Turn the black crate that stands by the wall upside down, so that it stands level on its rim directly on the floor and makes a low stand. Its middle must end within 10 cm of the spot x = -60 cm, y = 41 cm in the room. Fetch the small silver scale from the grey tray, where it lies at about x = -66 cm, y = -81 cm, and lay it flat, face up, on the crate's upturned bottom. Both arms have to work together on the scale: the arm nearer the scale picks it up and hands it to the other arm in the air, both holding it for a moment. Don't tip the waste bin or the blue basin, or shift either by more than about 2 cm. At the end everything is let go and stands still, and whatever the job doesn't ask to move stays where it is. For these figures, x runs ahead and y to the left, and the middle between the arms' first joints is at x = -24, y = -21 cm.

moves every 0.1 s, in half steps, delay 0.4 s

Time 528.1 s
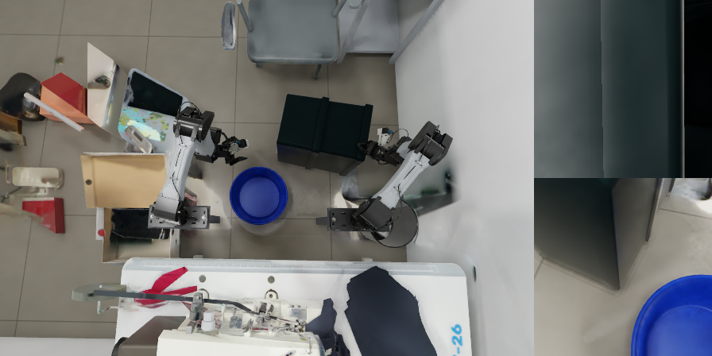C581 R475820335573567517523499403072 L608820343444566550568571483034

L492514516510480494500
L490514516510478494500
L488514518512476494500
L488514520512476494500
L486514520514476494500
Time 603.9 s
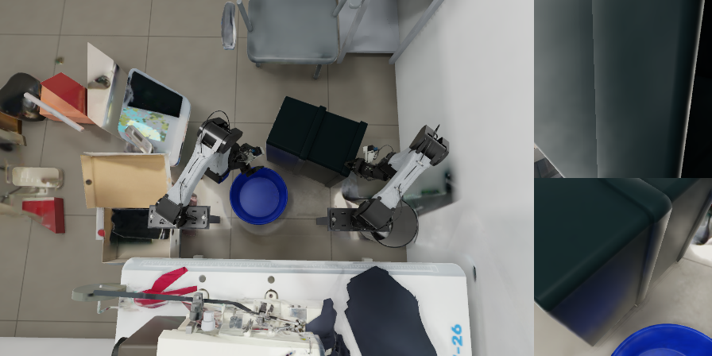C581 R493801322573562528536499407084 L592822320438570535565571473031

L582504507504488468500
L584498529510488468500
L580498529510488468500
L588498531510488466500
L596500533510486466504
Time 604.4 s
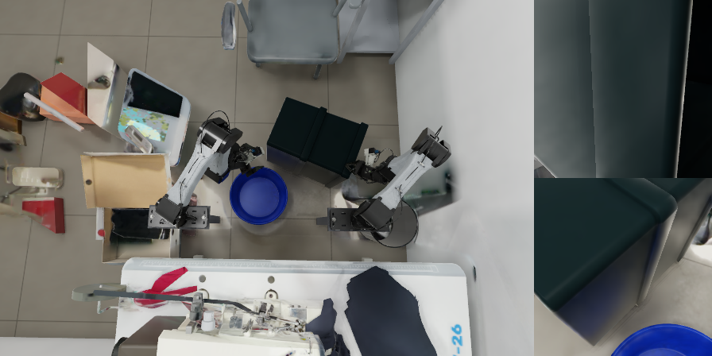C581 R493801322573562528536499407084 L593822318443572539567569471031

L594500531510488464500
L588502527512490464500
L574500523512492468500
L568500520512492470500
L562500518510490472500
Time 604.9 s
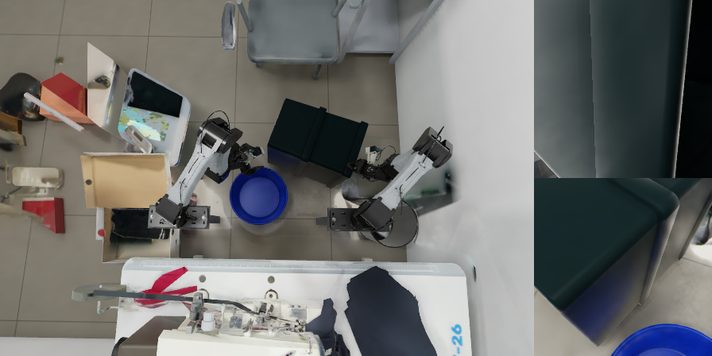C581 R493801322573562528536499407084 L595822319440572536567569474030

L558498516510490474500
L552498514510490476500
L546498512510490478500
L544498512510490478500
L544498512510490478500
L544498512510490478500
L544498512510490478500
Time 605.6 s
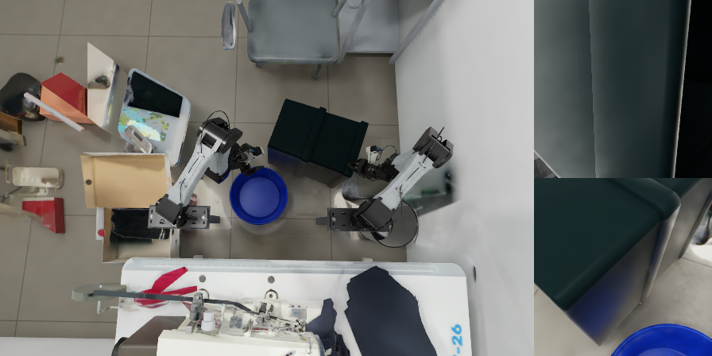C581 R493801322573562528536499407084 L596822319440572536567569474029

L544498510510490478500
L544498512510490478500
L544498512510490478500
L544498512510490478500
L544498512510490478500
L544498512510490478500
L544498512510490478500
L544498512510490478500
L544498512510490478500
L544498512510490478500
L500500500500500500500
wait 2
L506500500
L506500500500500498531
L506500500502500498531
L498494500504502502517
L484486498506502512500
L482486498506502512500
L482486500506502512500
R496512514502502500500 L498464488498514508500
R492522526 L520444478490528504500
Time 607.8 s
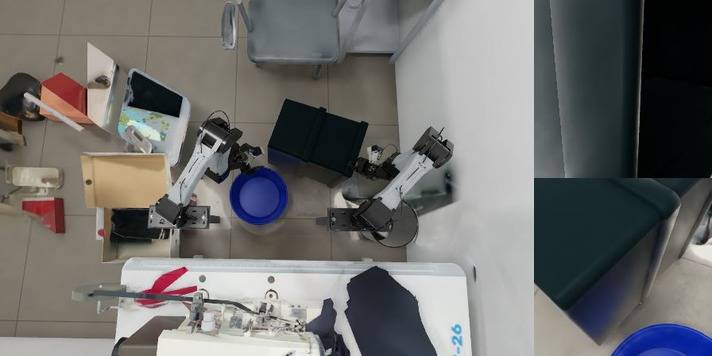C581 R493801322573562528536499407084 L599824319445576534572564473059

R492520524 L532448488490528500500
R492528524502506498496 L546452510490532492495
R488542518498508500500 L542460520486536486495
R486550524498508500495 L528460510476544488493
R482556518498510500500 L520464504472550492495
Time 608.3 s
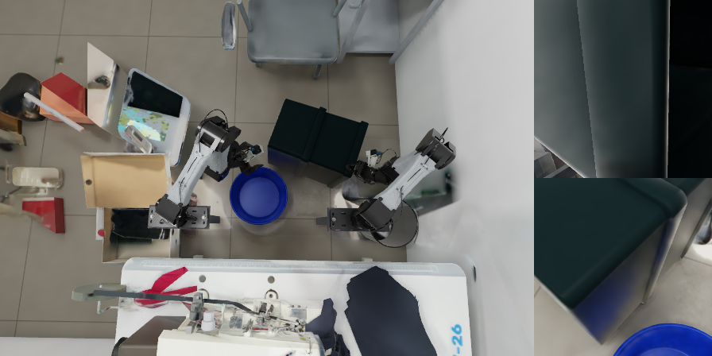C581 R492802324573562528537499407084 L595821315442574534567567468059

R484556514498510500500 L514468506470550492493
R484556516498510500500 L512470510470552492495
R486556516498510500494 L514472512470552492493
R488556516500512498494 L516472512470554490495
R490560514500512498494 L518474512470554490492
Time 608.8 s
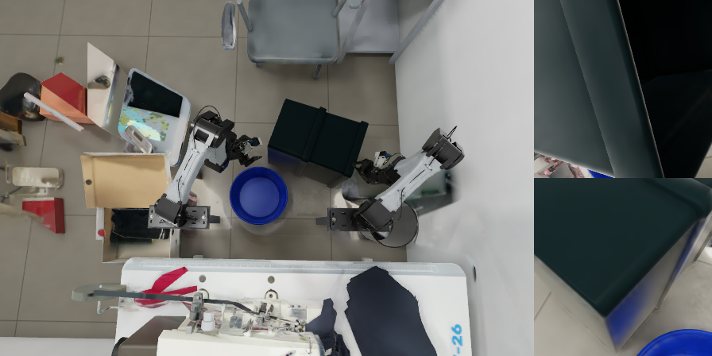C581 R491805334574560529536500407078 L600813315456580540561559448051

R492562512498512498500 L518476512472556488494
R500564506498512498494 L518480514474556486492
R508562504500512498495 L518484512474556484494
R518564494498510498492 L518486514474556484491
R522564484498510500495 L520488516476554484493
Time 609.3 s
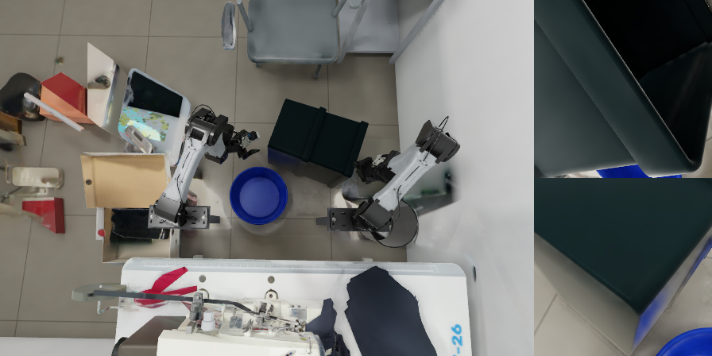C581 R489812342576559526533500405071 L598809315469589534545545423040

R518554476496508500500 L522488516482544484500
R510544470494506502500 L520492512482544484493
R506534468494506502500 L516494512480548484494
R504532468494506502500 L516498518480550482490
R504532470494506502500 L518500528482554480493
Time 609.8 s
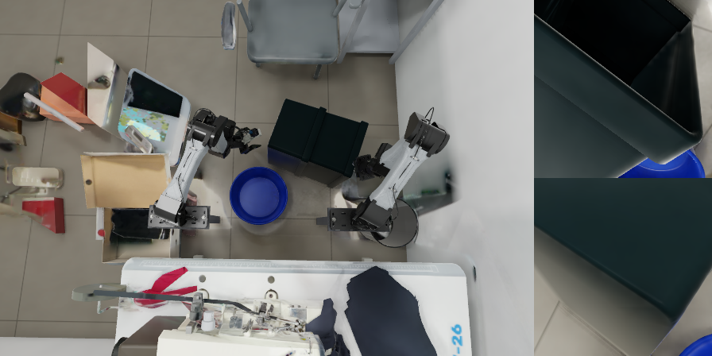C581 R491820349578557524529501404060 L596807315483596523520526406026

R504530470496504502500 L522500532484552478491
R502526472496504500500 L520502528484550478494
R500516482 L520502524488542480500
R500504496 L516504520488540482495
R502496506 L512508514484542482495
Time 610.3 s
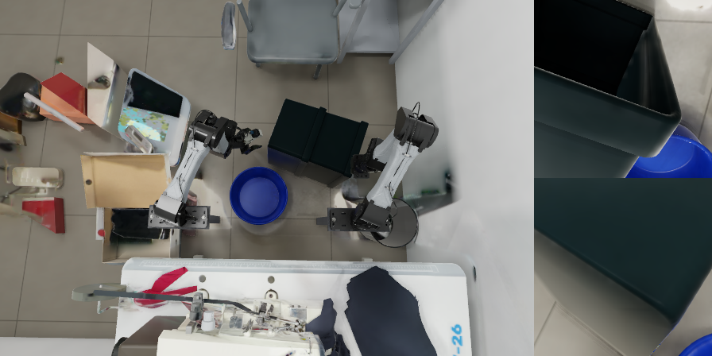C581 R492823348578558523528500404060 L594809314492599509496509400012

R502494506 L510510510486536484500
R500498504 L512508508492526486500
L512506500494516488500
L512504498496508490500
L510504500496504490500
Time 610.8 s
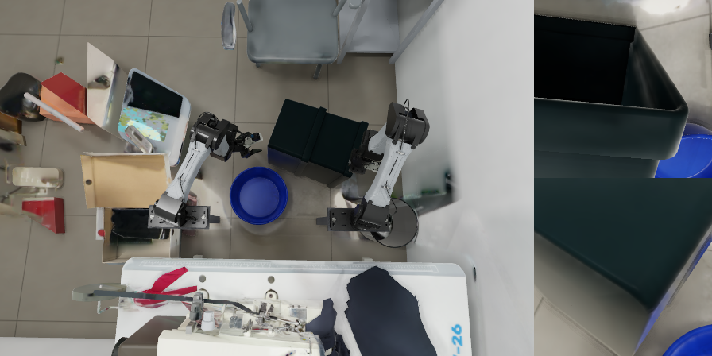C581 R492826345578559520526498403060 L595810317499600499475499403000

L510504500496502490500
L510504500496502492500
L508502500498502492500
L506500500
hold
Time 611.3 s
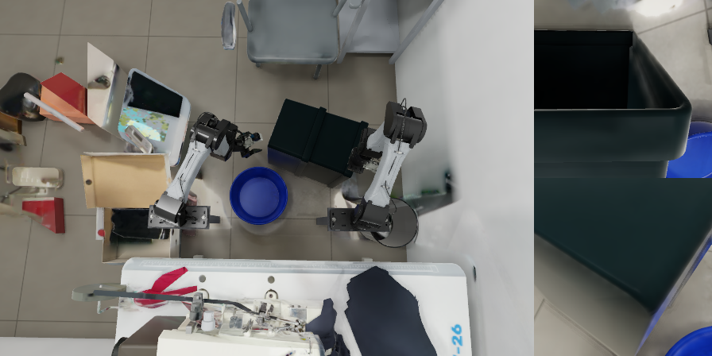C581 R492825345579558521526499403060 L595811318502600497465498406000

hold
hold
hold
hold
R518516496500500502495 L480518500
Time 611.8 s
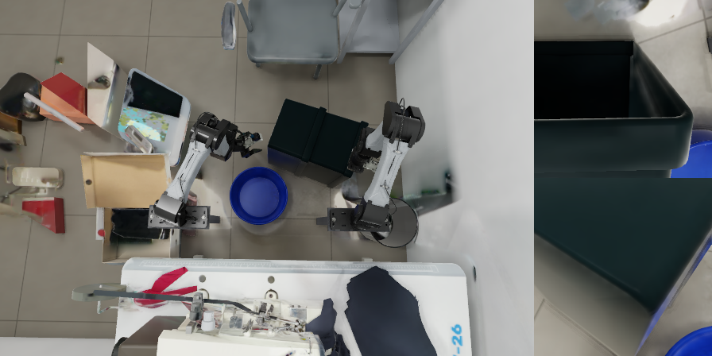C581 R492825345579558521526499403060 L596811318506600495464498407000

R530530492500500502495 L466530500
R528532490 L466528496
R526532490496496502500 L482522500
R524528502496494502500 L498518508
R522522510496494502500 L502516510
R520520508496494504500 L502516506
